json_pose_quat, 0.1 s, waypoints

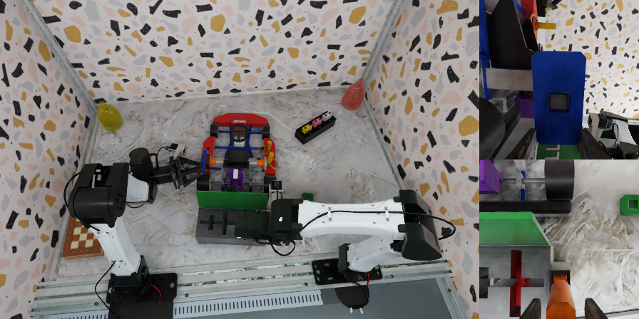R 130 -90 125, 48 -7 -88, -12 -99 1, 38. L 326 119 114, 11 -99 -5, 5 -4 100, 36. Camera -157 17 910, 54 -3 -84, -8 -100 -2
{"right": {"position": [0.130, -0.090, 0.125], "rotation": [0.020, 0.967, -0.059, 0.247], "gripper": 0.038}, "left": {"position": [0.326, 0.119, 0.114], "rotation": [0.690, 0.721, 0.056, 0.026], "gripper": 0.036}}

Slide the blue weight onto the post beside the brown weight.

{"right": {"position": [0.140, -0.081, 0.175], "rotation": [-0.001, 0.969, -0.013, 0.248]}, "left": {"position": [0.325, 0.119, 0.114], "gripper": 0.026}}
